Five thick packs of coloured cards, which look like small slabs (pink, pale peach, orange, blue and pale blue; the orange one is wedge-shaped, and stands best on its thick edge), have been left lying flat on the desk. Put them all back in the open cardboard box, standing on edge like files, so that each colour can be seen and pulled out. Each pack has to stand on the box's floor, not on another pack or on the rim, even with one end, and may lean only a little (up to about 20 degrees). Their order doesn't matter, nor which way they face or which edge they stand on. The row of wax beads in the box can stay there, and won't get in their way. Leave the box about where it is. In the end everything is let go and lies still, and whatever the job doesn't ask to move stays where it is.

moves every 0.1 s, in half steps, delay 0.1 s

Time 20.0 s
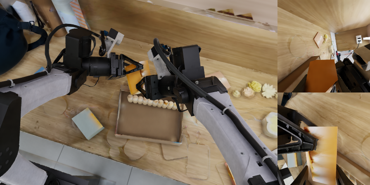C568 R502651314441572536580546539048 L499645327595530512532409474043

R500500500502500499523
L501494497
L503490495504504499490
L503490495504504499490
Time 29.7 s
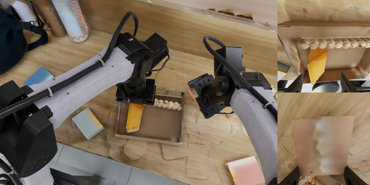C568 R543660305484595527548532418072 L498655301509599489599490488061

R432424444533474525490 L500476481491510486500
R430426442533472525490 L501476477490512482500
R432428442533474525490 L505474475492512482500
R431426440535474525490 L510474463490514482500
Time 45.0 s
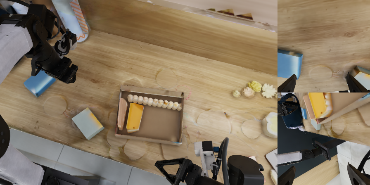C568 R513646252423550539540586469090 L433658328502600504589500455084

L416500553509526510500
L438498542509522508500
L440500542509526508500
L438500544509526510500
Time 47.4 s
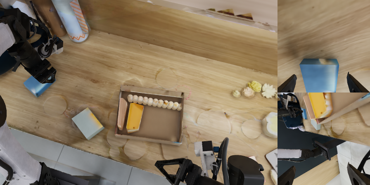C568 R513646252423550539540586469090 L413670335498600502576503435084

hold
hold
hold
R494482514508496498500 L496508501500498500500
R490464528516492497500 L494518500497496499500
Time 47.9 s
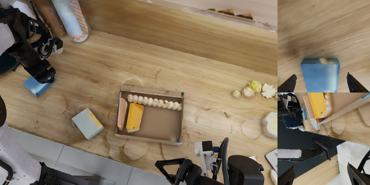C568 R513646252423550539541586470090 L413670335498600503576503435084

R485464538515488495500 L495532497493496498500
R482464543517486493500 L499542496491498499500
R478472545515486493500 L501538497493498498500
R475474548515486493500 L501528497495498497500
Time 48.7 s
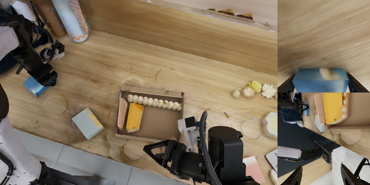C568 R504643265420552530549585483065 L412677334499600498577500436067

R461470569515488493500 L503502501500498500460
R461472569515488493500 L503502501500498500460
R460474567515488493500 L503502501500498500460
R460474565513486494500
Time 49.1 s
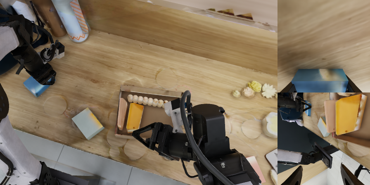C568 R498642274420554525554584490065 L412677334499600498577500436068

R464474559513488494500 L501472510504498499490
R469476554513488494500 L500444519510496499490
R471480547511490495500 L499418530516494499490
R469484547508490493500 L527412525515488489490
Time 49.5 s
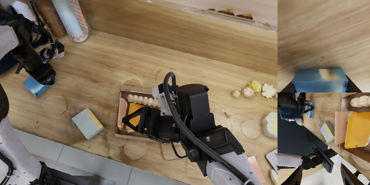C568 R492640283420556522556582497065 L412675335499600497577499436068

R466486546506488494500 L554412512513482481490
R474486537506490494500 L555424510513482481490
R475478539511492496500 L566436496510480480490
R474470544514490498500 L576446481504478478490
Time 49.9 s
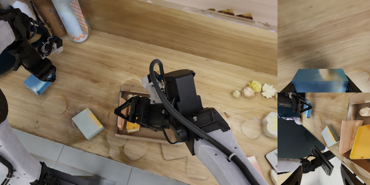C568 R487640288421558518559581500065 L417670334506600497583493444068

R471468547514490498500 L579452465499476475490
R471476542513490496500 L586452459498474473490
R471484536511488495500 L590450459499470471490
R476488531509490495500 L584446467500474475490
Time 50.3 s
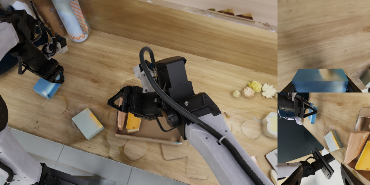C568 R483638294421559516560579507065 L427666327517598495588482455068

R474490531514492498500 L587444471502472472490
R470490530516492499500 L591448469502470472490
R469490529515494502500 L583452470502474474490
R485508511506496498500 L585450471502472472490
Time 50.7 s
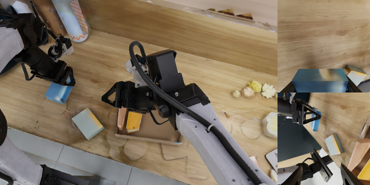C568 R478639298421559515561578514065 L439662322528596496590472468068

R498526494497498497500 L587450471501470470490
R505530490492500496500 L583452470500474473490
R505530490492500496500 L585448469500476473490
R504520492 L587444469502478472490
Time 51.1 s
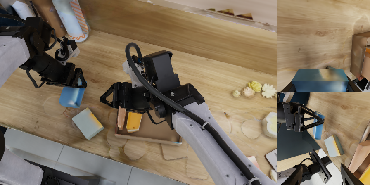C568 R478642297421560514562578513065 L450659318538592499590462480068

R503514497 L593442463504478472490
R501512497 L569450472503484476490
R501510497 L568454468498478473490
R501510497 L566460469495474470490
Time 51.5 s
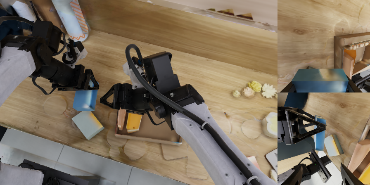C568 R478642297421560514562578513065 L460654314547588504588454488068

R501510497 L561462466494478475490
R501508497 L556460470493476471490
R499504498 L552464473495474470490
L546466473494478473490
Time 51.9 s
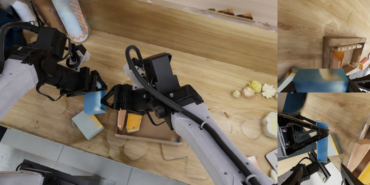C568 R479643296422561513562577512065 L467652311555583509583444500068

L528476481492484480490
L512486492491490486490
L505492496495494491490
L504496499496496493490
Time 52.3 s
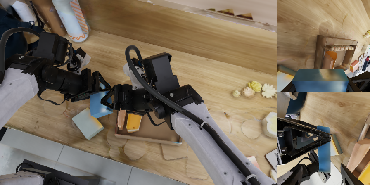C568 R478643296422561513562577512065 L470651309559580510580440509068

L498502501494496494490
L496504501494494495490
L494504502496496495490
L498498501498498494490
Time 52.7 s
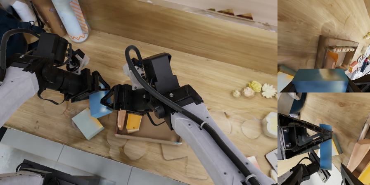C568 R478643296422561513562577512065 L469653309559580509579440513068

L502496499
L506492498
L506490498
L505490496
L505490496
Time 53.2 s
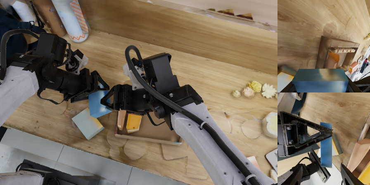C568 R478643296422561513562577512065 L468654310559580509579440514068

L505490496
L504492499
L502492499
L500494500
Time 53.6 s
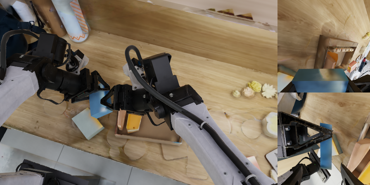C568 R478643296422561513562577512065 L469653309561579508578439514068

L500494500
L500494500
L500496500
hold
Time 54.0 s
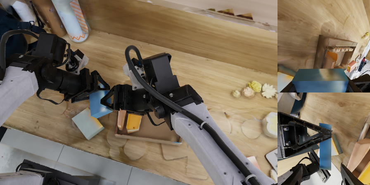C568 R478643296422561513562577512065 L469653309561579509578438514068

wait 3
R497512499499500498500
R493522498496500495500
R481532500
R472534505
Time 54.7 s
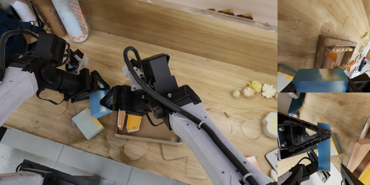C568 R477646296423563511564576511065 L469653309561579509578438514068

R473526508
R482518508
R492508507
R495502506
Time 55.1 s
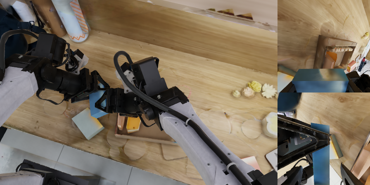C568 R473650296423563511564576512065 L469653309561579509578438514068

R498500507
R500500506
R499500504499502503460
R499500504501502502460
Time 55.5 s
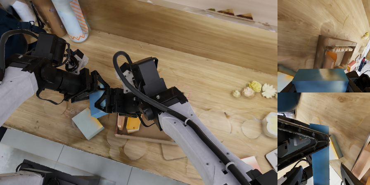C568 R473650296423563511564576511043 L469653309561579509578438514068

R499500504499502503460
R501502502498502501475
R500500500498500501479
R500500500498500501479
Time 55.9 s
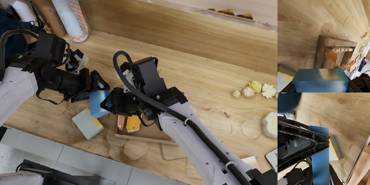C568 R473650297423563512564576511022 L469653309561579509578438514068

R500498500499500503479
L500500500498500501517
L500500500500500500517
L500500500500500500515
R500496500
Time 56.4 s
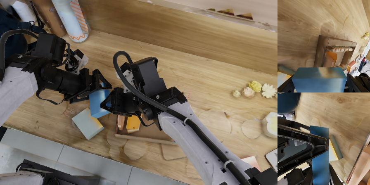C568 R473651297424563511564576509022 L469653309561579509578438514084

R499494498
R497494499
R499496498 L491472505506500500500
R500496500 L483442507512500498500
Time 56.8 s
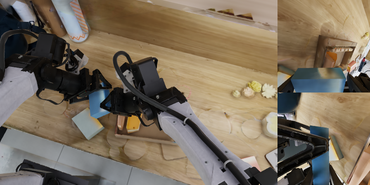C568 R473650297423563511564576510022 L469653309561579509578439514084

L479422515516500499500
R503468501508502493490 L476424522518496503500
R506438505515506487490 L475440514511492507500
R510406512522510483490 L468454506502488514500
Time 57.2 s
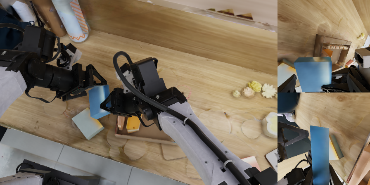C568 R474652295425566509567574506022 L465643309560579513578438513084

R501390525531510486490 L471466509502488514500
R527394525533512484490 L463466508501482516500
R555418516524518476490 L453468498498478520500
R575430512520520471490 L446464496498474521500
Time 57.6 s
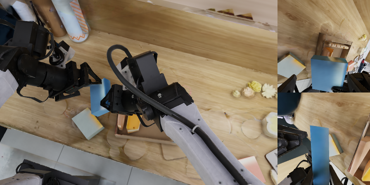C568 R477641294432572516573568508022 L461639306554583513581445519084

R582442508522520470490 L453490492496476522500
R591454503522518470490 L461520483493478523500
R596470491517516467490 L466544471487480525500
R580486488512512471490 L471548469486484521500
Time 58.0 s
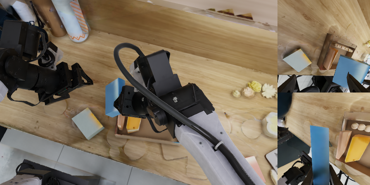C568 R488635292444579524582557505022 L456639303544588517584453528084

R582494487511512469490 L478550476488482521500
R589494485511512467490 L484550482492480521500
R603490480512514465490 L484556482491478524500
R582484489514512472490 L483544486491480519500
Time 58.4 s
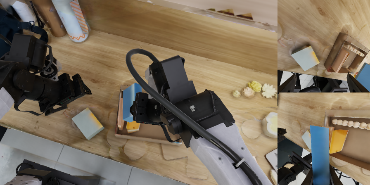C568 R500636288456586527589545501022 L454646299535593515585462536084

R584486488516512472490 L488550487488480521500
R591492482516512470490 L493560485486480523500
R604494476515514466490 L498572482483480526500
R581490483512512471490 L493558485484482522500
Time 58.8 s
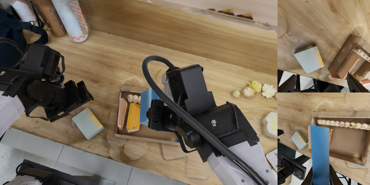C568 R511636285467588533593536498022 L455654297526596512586471542084

R580504488513512469490 L488556489487478525500
R581520490512514465490 L487552493489474526500
R585524490511516463490 L486554490490474528500
R562524497512512465490 L485552492491476526500
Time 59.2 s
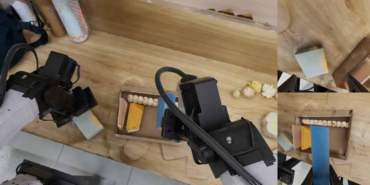C568 R520639282480591537597524495022 L455661295516598509584482551084

R542524500513510469490 L484548497493478523500
R529526499510508472490 L485544498493482519500
R522516497509506476490 L484536497495486516500
R519508500505508482490 L482524497496488514500
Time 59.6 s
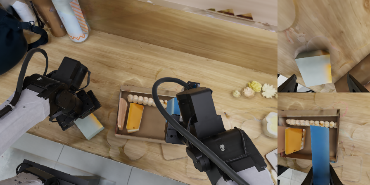C568 R524645281490591540599514493022 L454666295509599508581488557084

R518504503503508484490 L481518500497490511500
R516506503500506487490 L480514502497490509500
R514512504498506488490 L480514502496490508500
R512518505496506489490 L478514503496490508500
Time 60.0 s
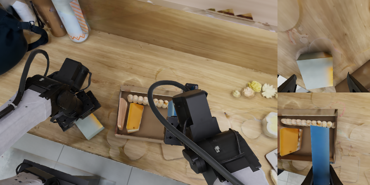C568 R524647281494592540599510493022 L454667295507599508580489559084

R511518503495506489490 L476514503496488508500
R511512503497506490490 L478514503496490508500
R511504503500506492490 L482512502496492508500
R511500503502506493490 L485512500496494508500
